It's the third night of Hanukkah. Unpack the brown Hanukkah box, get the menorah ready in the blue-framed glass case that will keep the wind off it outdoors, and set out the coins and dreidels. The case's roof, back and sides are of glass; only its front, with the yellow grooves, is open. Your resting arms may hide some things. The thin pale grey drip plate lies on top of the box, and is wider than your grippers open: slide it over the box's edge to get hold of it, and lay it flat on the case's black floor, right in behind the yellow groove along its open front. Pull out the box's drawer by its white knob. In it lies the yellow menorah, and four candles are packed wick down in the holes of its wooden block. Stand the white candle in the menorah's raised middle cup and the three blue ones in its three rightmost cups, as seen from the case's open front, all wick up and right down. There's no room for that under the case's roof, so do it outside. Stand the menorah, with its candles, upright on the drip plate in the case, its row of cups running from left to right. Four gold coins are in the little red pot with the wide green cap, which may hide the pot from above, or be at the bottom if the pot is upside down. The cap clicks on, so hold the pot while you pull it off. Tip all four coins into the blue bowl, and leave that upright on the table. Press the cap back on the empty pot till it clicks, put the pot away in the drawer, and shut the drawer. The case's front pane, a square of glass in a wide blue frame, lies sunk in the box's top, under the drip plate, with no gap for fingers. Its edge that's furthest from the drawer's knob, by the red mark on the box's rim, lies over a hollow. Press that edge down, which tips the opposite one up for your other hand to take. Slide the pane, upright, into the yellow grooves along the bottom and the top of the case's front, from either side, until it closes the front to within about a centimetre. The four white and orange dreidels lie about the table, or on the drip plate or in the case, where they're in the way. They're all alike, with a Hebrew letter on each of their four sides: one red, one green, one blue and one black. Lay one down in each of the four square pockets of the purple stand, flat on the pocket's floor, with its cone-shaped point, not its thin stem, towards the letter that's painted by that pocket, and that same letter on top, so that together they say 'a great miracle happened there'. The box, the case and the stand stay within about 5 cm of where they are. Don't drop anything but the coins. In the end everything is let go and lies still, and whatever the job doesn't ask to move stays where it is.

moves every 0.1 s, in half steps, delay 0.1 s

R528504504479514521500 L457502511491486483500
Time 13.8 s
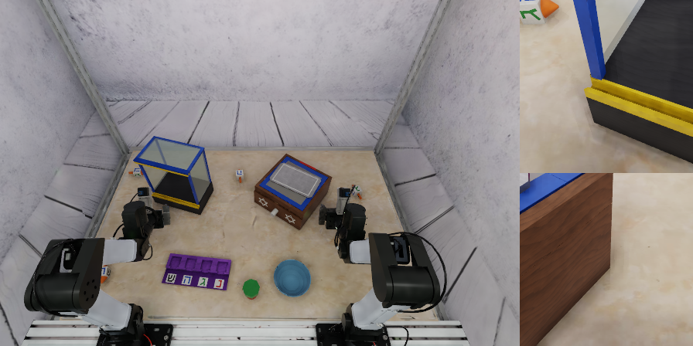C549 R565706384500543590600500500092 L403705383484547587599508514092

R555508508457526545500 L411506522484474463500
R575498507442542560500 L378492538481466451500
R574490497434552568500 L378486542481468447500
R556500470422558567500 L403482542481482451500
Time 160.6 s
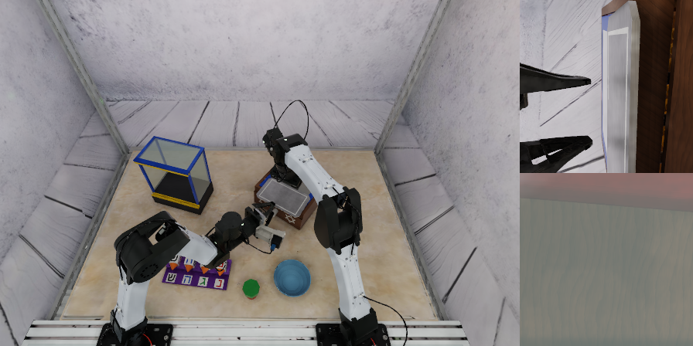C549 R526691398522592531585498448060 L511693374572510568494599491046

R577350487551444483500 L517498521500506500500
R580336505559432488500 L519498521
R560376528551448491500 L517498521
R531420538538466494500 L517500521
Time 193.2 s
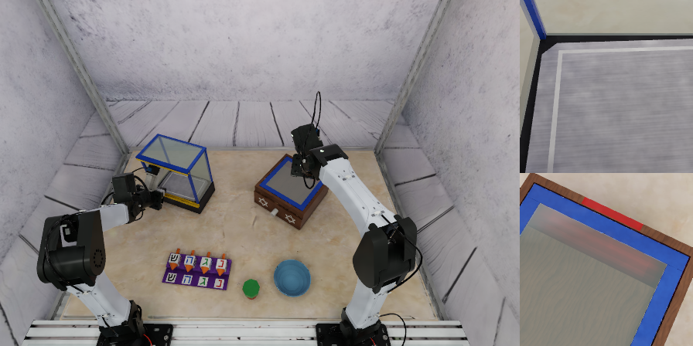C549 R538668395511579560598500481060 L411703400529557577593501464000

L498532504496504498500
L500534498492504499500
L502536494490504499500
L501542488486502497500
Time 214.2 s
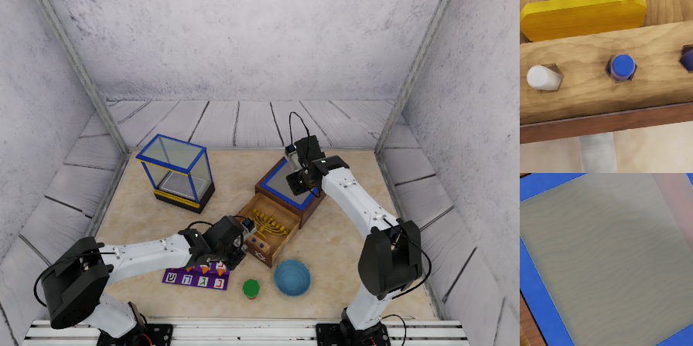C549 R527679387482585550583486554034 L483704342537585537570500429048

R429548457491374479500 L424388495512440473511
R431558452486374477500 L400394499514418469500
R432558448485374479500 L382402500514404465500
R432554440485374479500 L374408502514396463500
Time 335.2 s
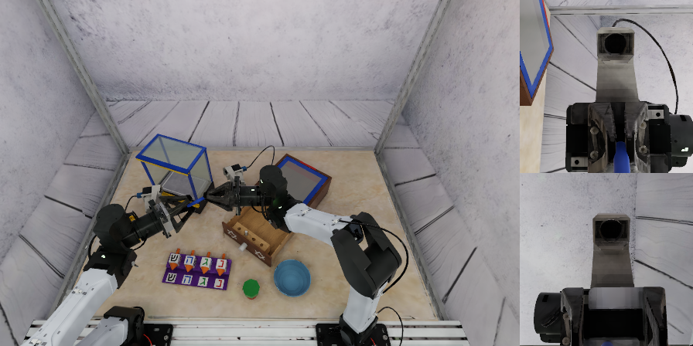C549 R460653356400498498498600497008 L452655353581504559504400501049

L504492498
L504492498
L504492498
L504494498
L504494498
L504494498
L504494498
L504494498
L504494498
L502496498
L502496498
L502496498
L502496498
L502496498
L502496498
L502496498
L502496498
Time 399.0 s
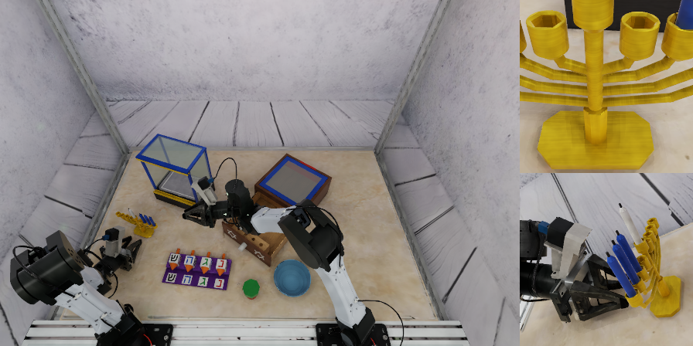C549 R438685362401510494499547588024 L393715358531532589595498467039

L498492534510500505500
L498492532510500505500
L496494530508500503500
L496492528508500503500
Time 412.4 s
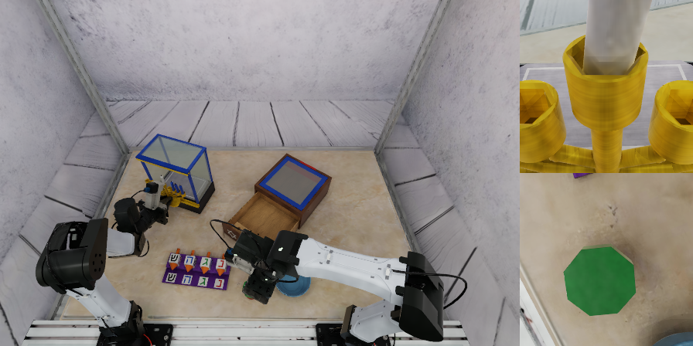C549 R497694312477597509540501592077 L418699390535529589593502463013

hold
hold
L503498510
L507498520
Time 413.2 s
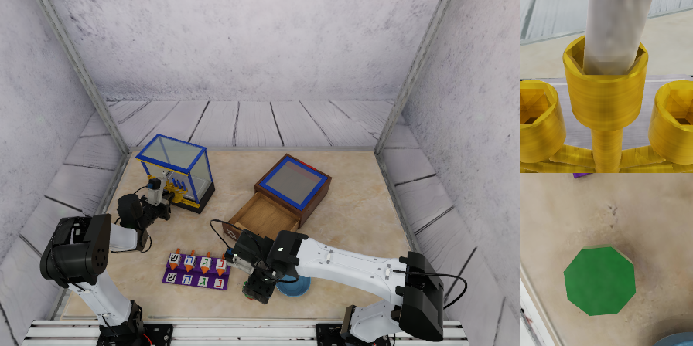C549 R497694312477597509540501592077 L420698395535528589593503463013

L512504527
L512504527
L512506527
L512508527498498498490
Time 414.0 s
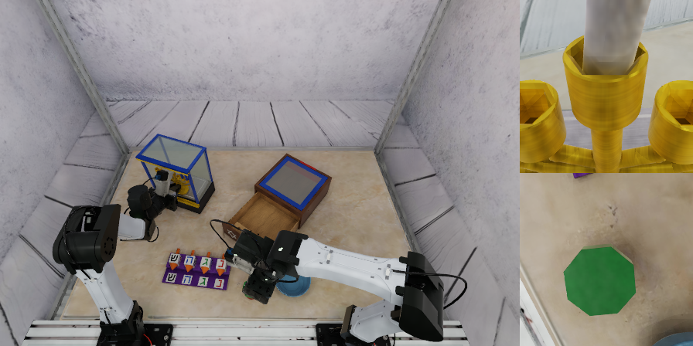C549 R497694312477597509540501592077 L424699404535527590593502463013

L507506518
L507510516
L507512514
L507512514
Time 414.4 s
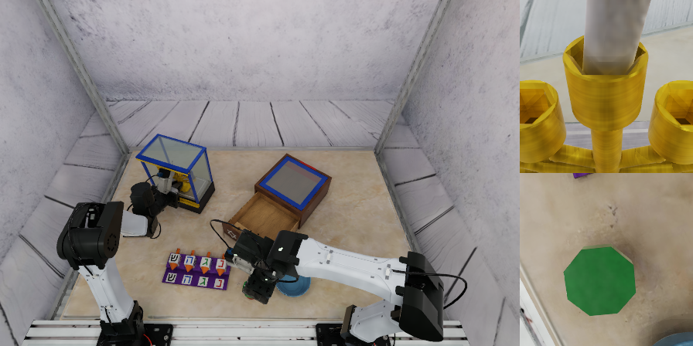C549 R497694312477597509540501592077 L425700407535527590593502463013

L507508514
L507508516
L505506510
L502506506
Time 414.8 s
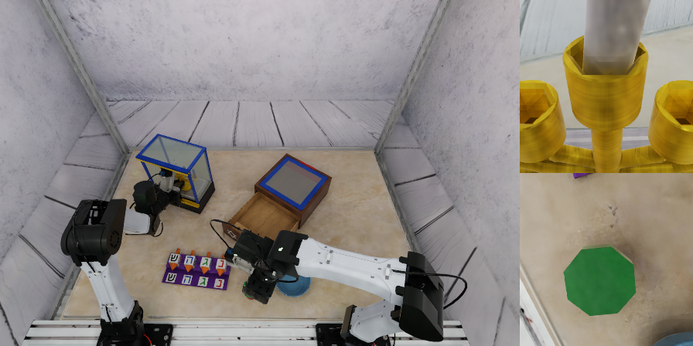C549 R497694312477597509540501592077 L426700409535527590593502463013

L502504500
L502504500
L502504500
L502504500
L502504500
L502504500
L502504500
L502504500
L502504500
L500506498
L500506498
L500504498
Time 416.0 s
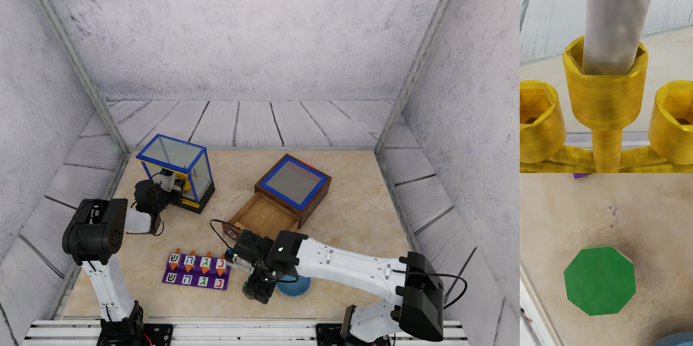C549 R497694312477597509540501592077 L426701409535527590593502463013

L500504498
L500504498
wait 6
R492524501500492500500 L500506498
R484550501500484500500 L500508498
R480564501502480500500 L498510498498500500490
R484574499500480496500 L500512498
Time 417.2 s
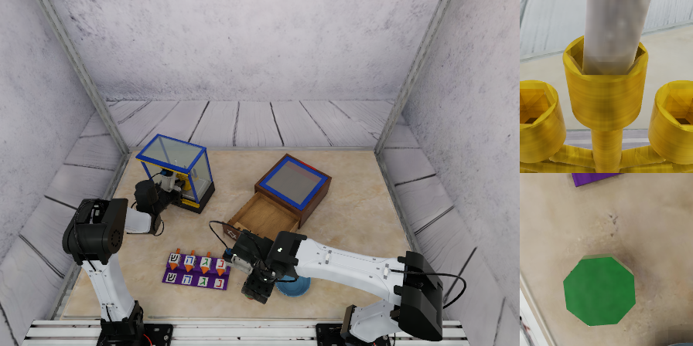C549 R496698313476597510537500593077 L426701409535527590593502463013

R484558497500484498500 L500512498
R484544499500488502500 L500512498
R488538499498492502500 L498512496496500500526
R492538497498494500500 L500512496496502500526
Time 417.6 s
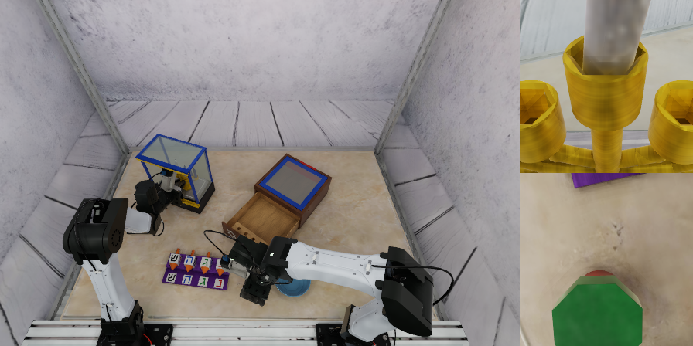C549 R494704314475596510532499595077 L426701410535527590593502463016

R496542494496496498500 L500512496496502500521
R498542494496496498500 L500516494494502500500
R498542494496496496500 L493506478
R498540494 L488494463496502500500
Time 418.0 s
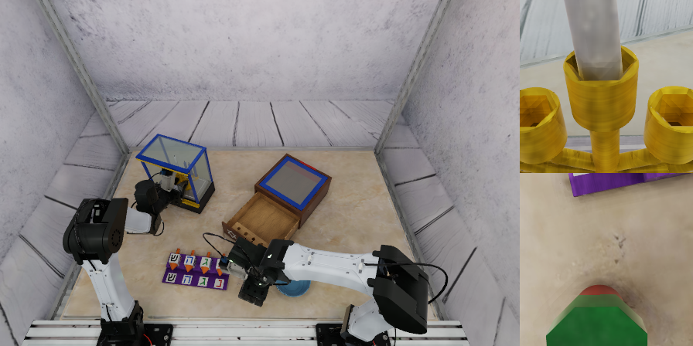C549 R492707314475596510532499595077 L426700410535526590593502463038

R498540494 L483490449
R499542492 L480486437498504502500
R501534492 L476490437
R503528492 L478502433498504504500
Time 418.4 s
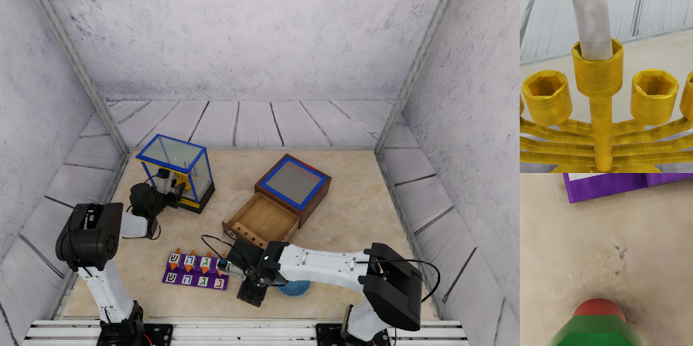C549 R491711315475596509532499595077 L424697404535525590593502463038

R505520490 L477508423496504504500
R507520490 L474510415494504504500
R509520489496496496500 L476502407488502501540
R509522487496496496500 L482498405482500497540
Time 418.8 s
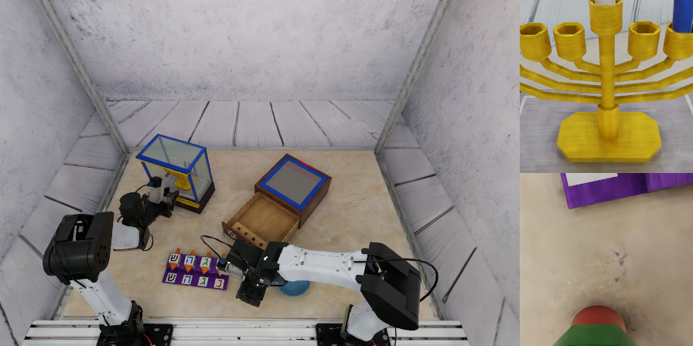C549 R491711315474596510532499595077 L419697393534526590593502464056

R509522487496496496500 L520484405451498483523
R509520487496496496500 L554484404418496469500
R509518489496496496500 L574480403389492457500
R509518489496496496500 L581492396367490451500
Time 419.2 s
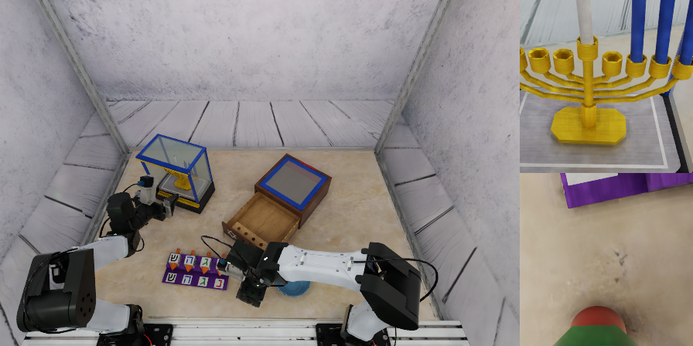C549 R491711315474596510532499595077 L424680385538532587592490463078

R509518487496496496500 L580512377344484448500
R509518487496496496500 L587508354330482445500
R509518487496496496500 L596488337326482443500
R509518487496496496500 L599476327322482443500
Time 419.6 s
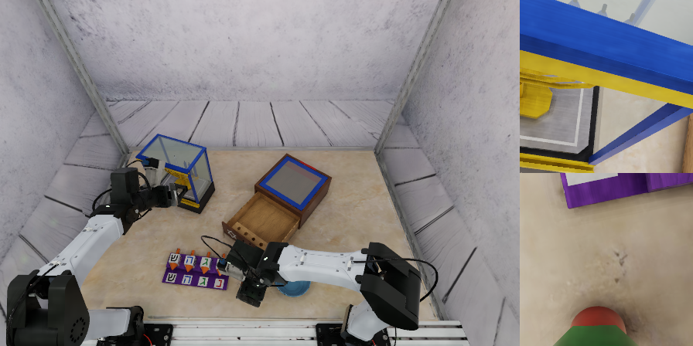C549 R491711315474596510532499595077 L435672380546559566588457477078

R509518487496496496500 L602486317316482442500
R507516490496496496500 L602492309314484442500
R504510494 L600502307318484444500
R500506496 L592506314326484447500
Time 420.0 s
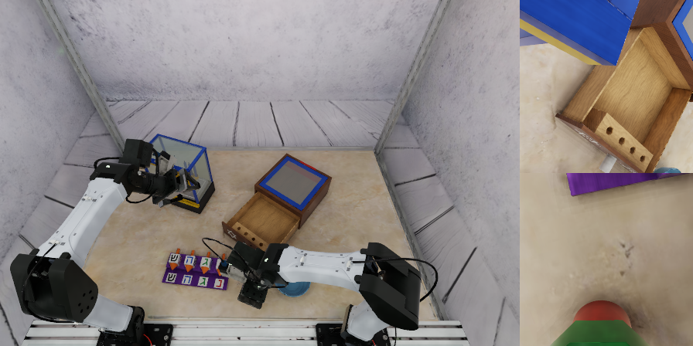C549 R492713314475597508531500595077 L451666367563575522572434518078

R500504498 L583520328343484452500
R502504498 L582520350357486455500
R502504498 L583526382396488467500
R502504498 L582534404424492479500
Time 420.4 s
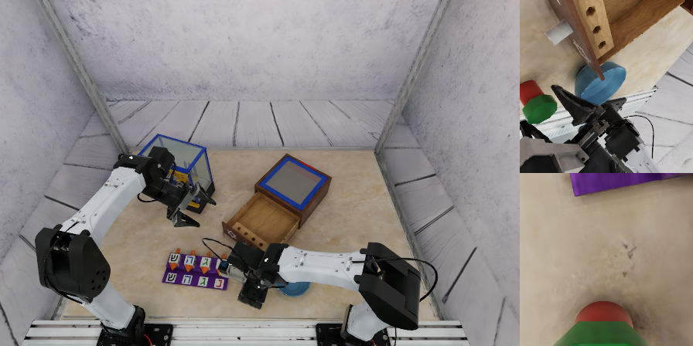C549 R492713314475597508530500595077 L464672349577561482558444559078

R502504498 L554520436451492489500
R502504498 L526500462469492492500
R502504498 L504486476480492493500
R502504498 L494486472482494497500
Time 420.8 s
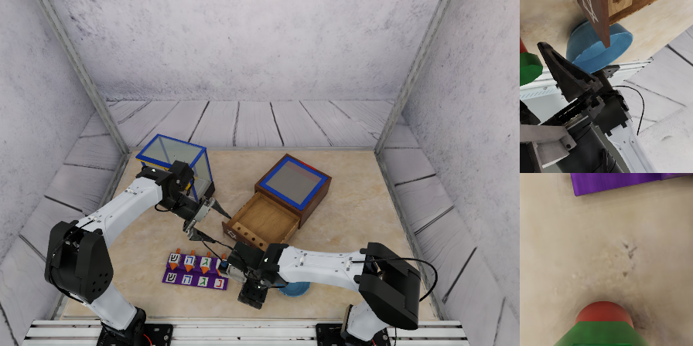C549 R492713314475597508530500595077 L472676344580555476555449566078

R502504498 L492490468480496497500
L490492465480498499500
L490492465480498499500
L490494465480498499500
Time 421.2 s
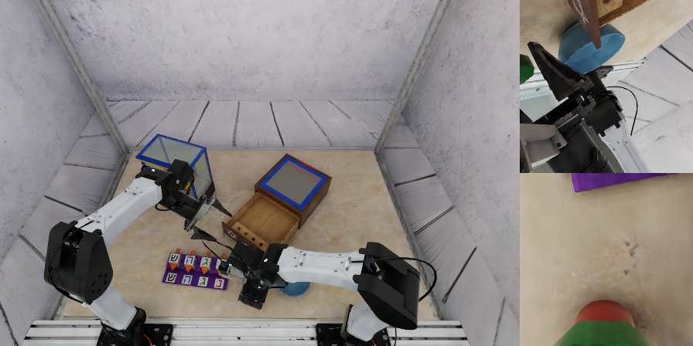C549 R492713314476597507530500595077 L473675345581554477554449567078

L490494465480498499500
L488494463480498499500
L488494463480498499500
L488494463480498499500
L488494463480498499500
L488494463480498499500
L490494463480500499500
L490494467482500499500
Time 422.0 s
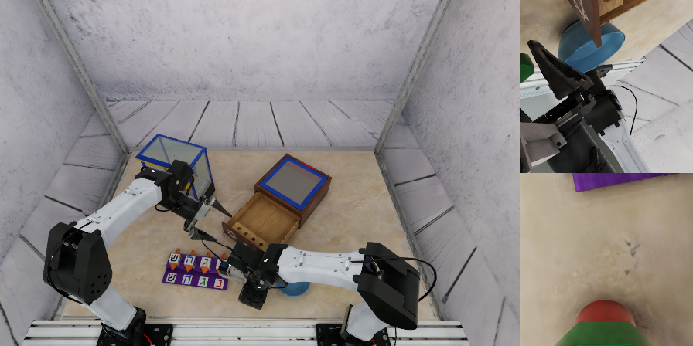C549 R492713313476597507530500595077 L472675344581553476553449568078

L492496474484500501500
L492498476486500501500
L493498478486500503500
L491498479486500503500
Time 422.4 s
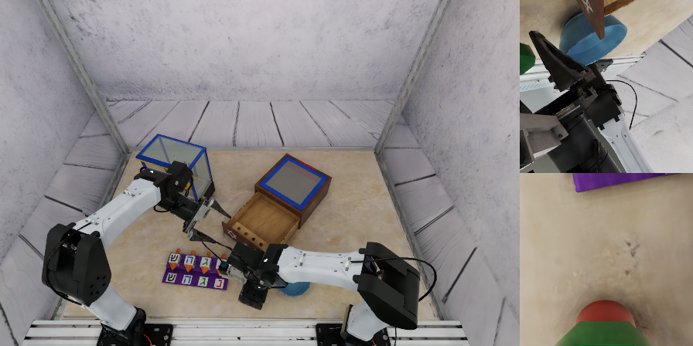C549 R492713313476597507530500595077 L472674343581553475553450569078

L491498479486500503500
L493498480488500503500
L493498480488500503500
L493498480488500503500
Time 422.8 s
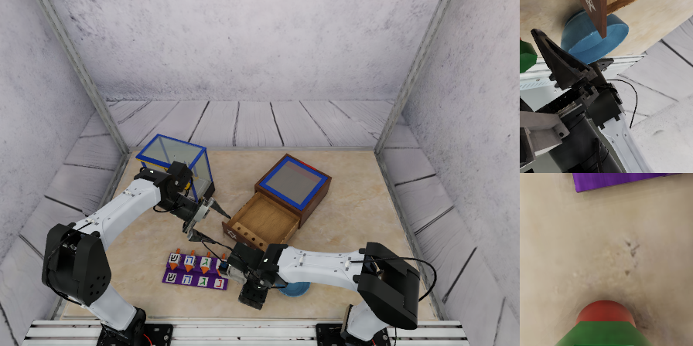C549 R492713313476597507530500595077 L472674343581553475553451569078

L493498480488500503500
R500500500500500500460 L493498480488500503500
R500500500500500500460 L493498480488500503500
R500500500500500500460 L493498484490500501500
R500500502500500500460 L495498488492500501500
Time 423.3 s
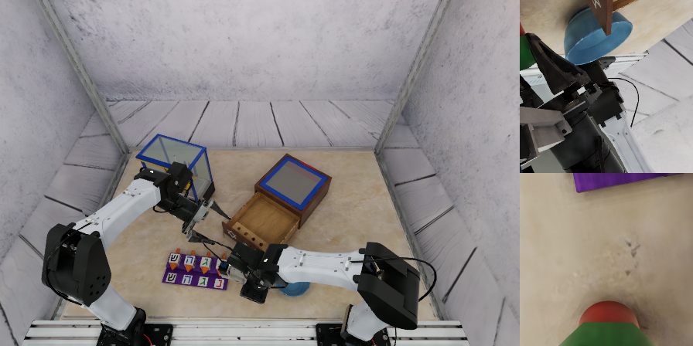C549 R492713313476597507530500595047 L472674341581553474553453571078

R500500502500500500460 L497500492
R500500502500500500460 L500500494
L500500496
L500500496
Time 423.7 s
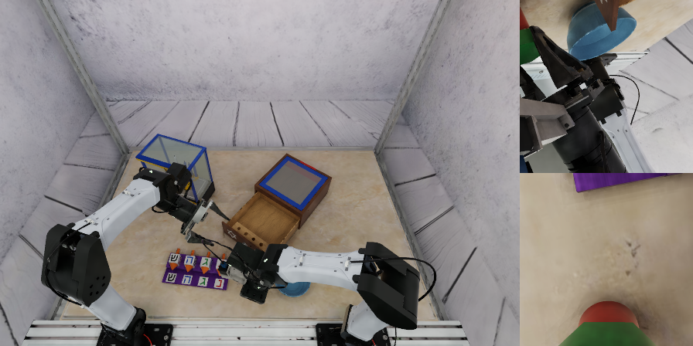C549 R492714313476597507530500595047 L471674341581552473553455572078

hold
hold
hold
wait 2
R500488500
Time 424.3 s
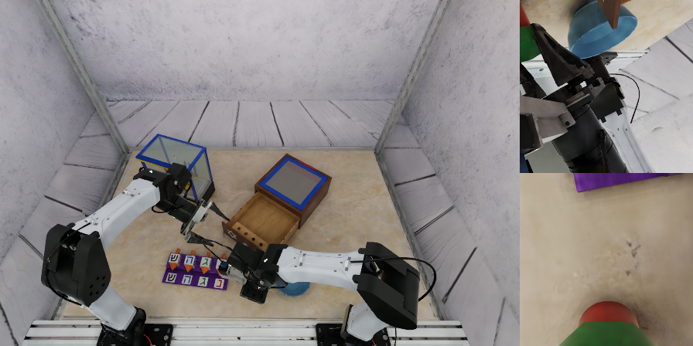C549 R492714313476597507530500595047 L471674340581552472553455572078

R500476500
R500450500
R500422500
R495398508511502509490
R495388514519504517490
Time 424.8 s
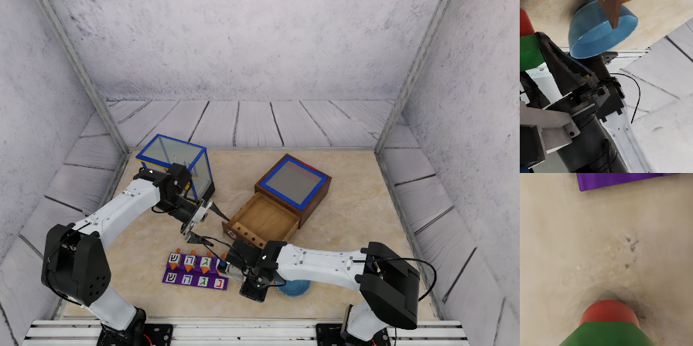C549 R491707314476597507530500595047 L471674340581552472553455572078

R492390537544508535490
R486396557567512550490
R477400576584514563490
R468398588593518570490
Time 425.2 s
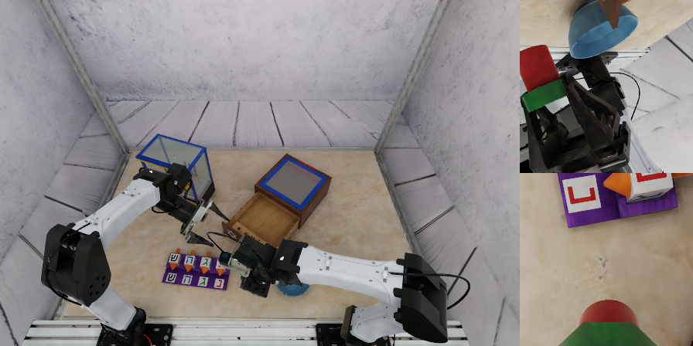C549 R492696317459587528532485594047 L471674340581552472553455572078

R454386599599520576490
R447368604604520583490
R453374581579516569490
R464380556554514555490
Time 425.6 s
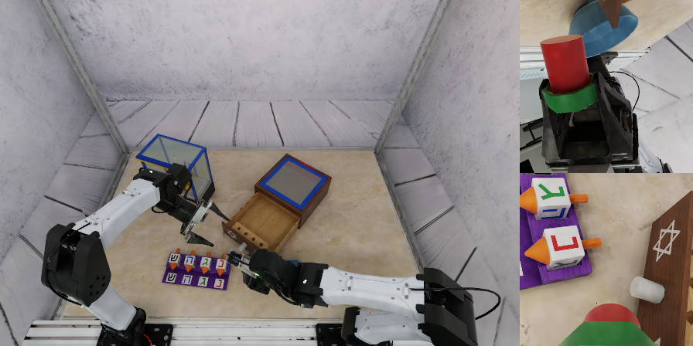C549 R488693328442558558541459581047 L471674340581552472553455572078

R472388538535512542490
R486414525522510531490
R493436518516508523490
R497444514513508519490
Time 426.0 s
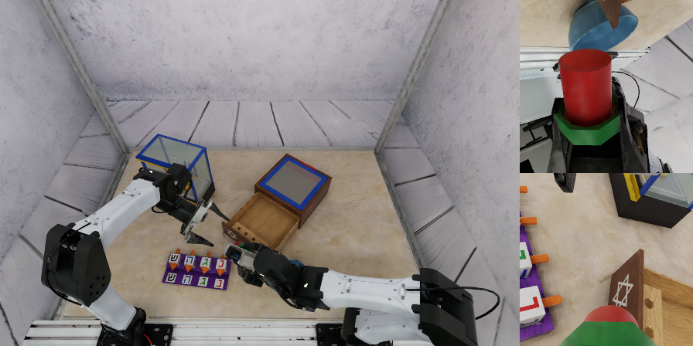C549 R485686331438545564547456577047 L471674340581552472553455572078

R497448514511508519490
R499450512511508517490
R499452512509508517490
R499452512509508517490
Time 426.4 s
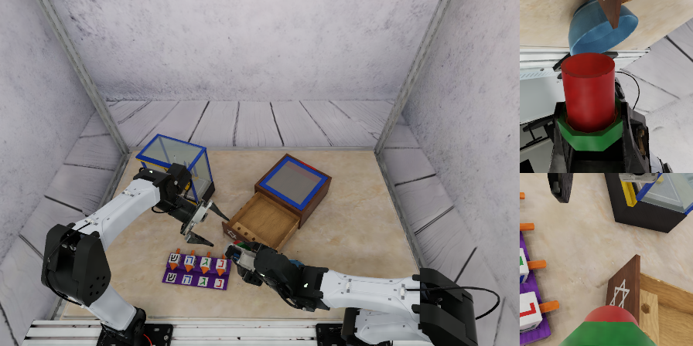C549 R485685332438544565547455576047 L471674340581552472553455572078

R499454512509508517490
R499454512509508517490
R499454512509508517490
R499454510509508517490
R499454510509508517490
R499458508507506516490
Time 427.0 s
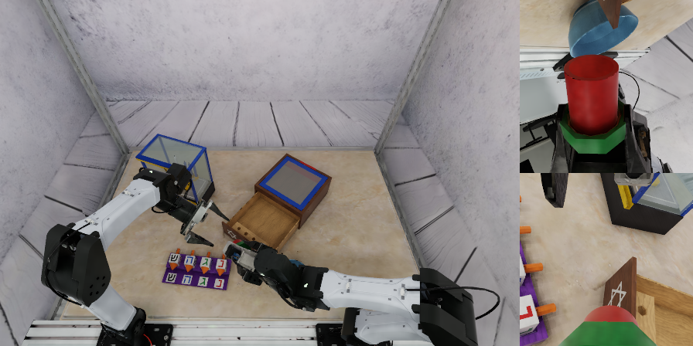C549 R484684332438542566549455575047 L471674340581552472553455572078

R498462506507504514490
R498464506507504514490
R498464506507504514490
R500466506505504512490
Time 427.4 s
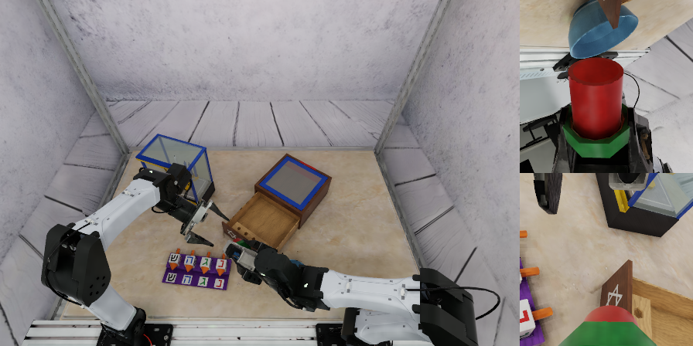C549 R484683333438541566549455575047 L471674340581552472553455572078

R500468506505504512490
R500468504505504512490
R500468506505504512490
R500468506505504512490
R500468504505504512490
R500468506505504512490
R500468506505504512490
R500468506505504512490
R500468504505504512490
R500468504505504512490
R500470506505504510490
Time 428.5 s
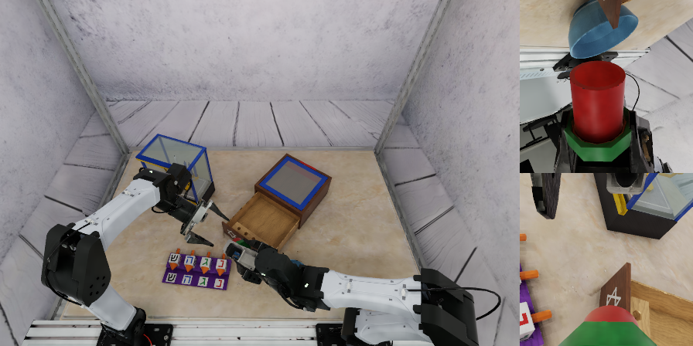C549 R484682333437540567550455574047 L471674340581552472553455572078

R500476504505504508490
R498478504505504508490
R498478504505504508490
R498478504503502508490
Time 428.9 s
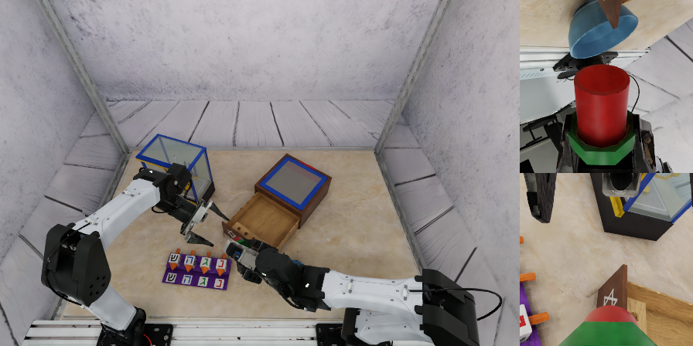C549 R485682333438540567551455574047 L471674340581552472553455572078

R498478502503502508490
R498478502503502508490
R498478502503502508490
R498478502503502508490
R498478502503502508490
R498480502503502508490
R496482502502502506490
R496488502
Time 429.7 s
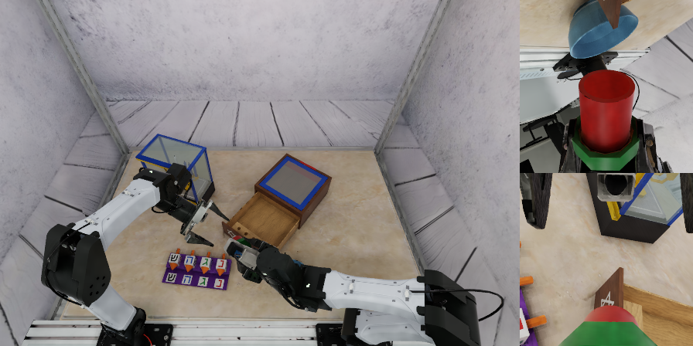C549 R485680333437538568552455573047 L471674340581552472553455572078

R496490502
R496490502
R496490502 L516518499502502496500
R496490502 L532536500501506492500
R496490502 L540540499501506490500
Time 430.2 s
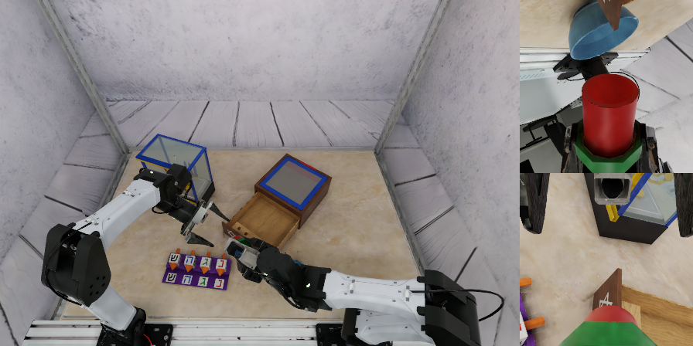C549 R485680333437538568552455573047 L472677340581551472554455571078

R496490500 L542530503503506490500
R496490500 L539524508501502492500
R496492500 L533522510
R496492500 L530520506
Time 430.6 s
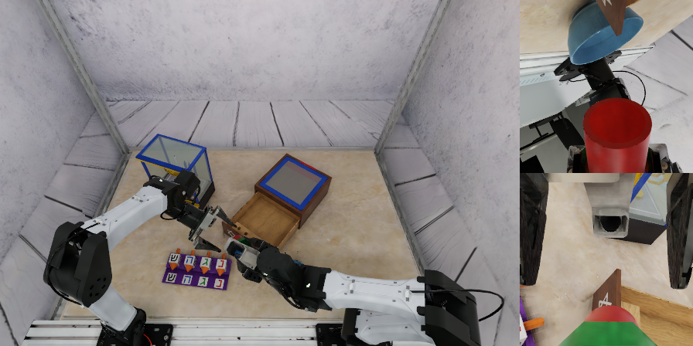C549 R485680333437538568552455573047 L477680338582549470554451569078

R496492500 L528518504
R496492500 L528518502
R496492500 L528518502
R496492500 L528516502
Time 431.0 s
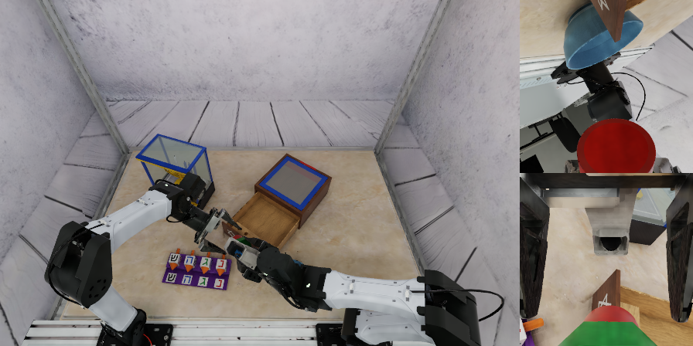C549 R485680333437538568552455573047 L480682338582548470554451569078

R496492500 L526516502
R496494500 L526514502
R496494500 L526514502
R496496500 L520512505
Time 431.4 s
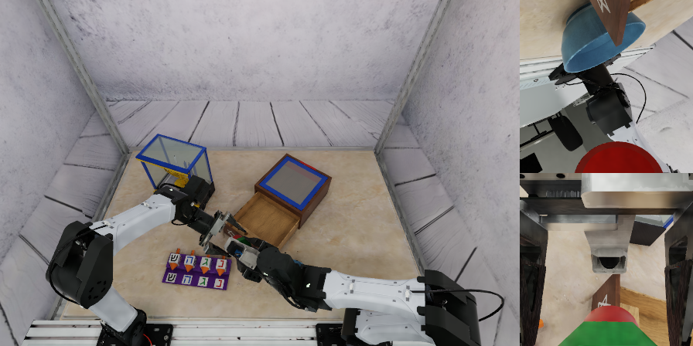C549 R485680333437537568552455573047 L483684336582548469554453570078

R498496500 L514508507
R498496500 L509506507
R498496500 L507506508
L504506506
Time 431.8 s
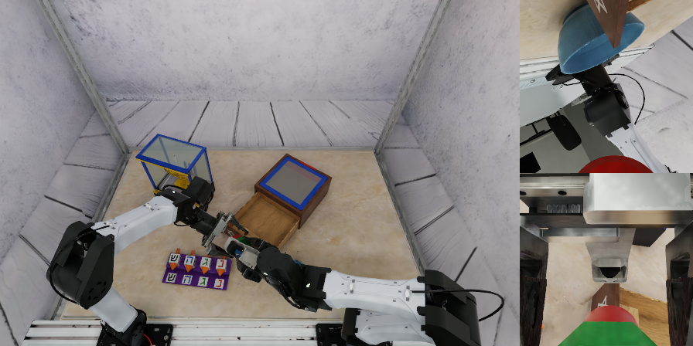C549 R485680333437537568553455573047 L485685337583547470553452570078

L504506504
L504506504
L504506504
L504506504
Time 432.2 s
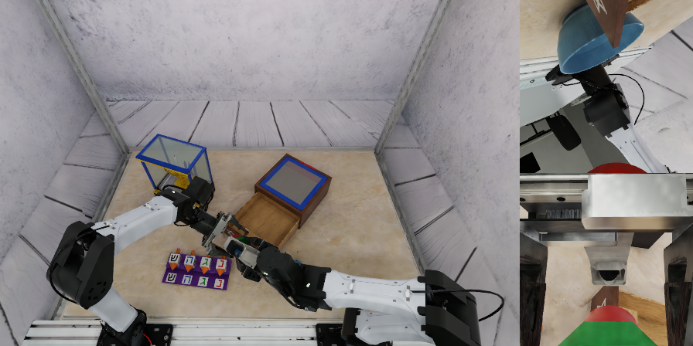C549 R484679333437537568553456572047 L485685337583547470553452570078

L504506504
L504506504
L504506504
L502508502
L500508502
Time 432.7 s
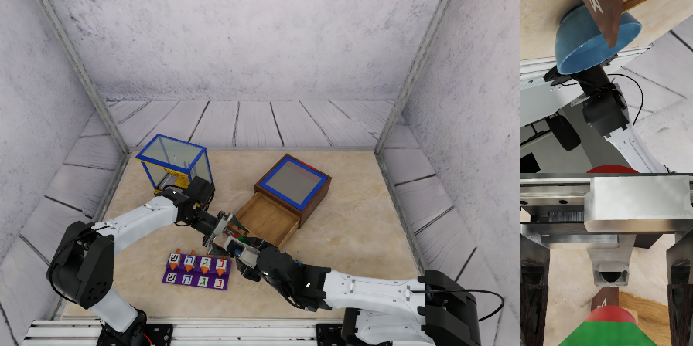C549 R484679333437537568553456572047 L485684337583547470553451570078

L500508502
L500506502
L500506502
L500506502
L498506502
L498506502
L500506502
L500506502
L500506502
L500506502
L500506502
L500504502
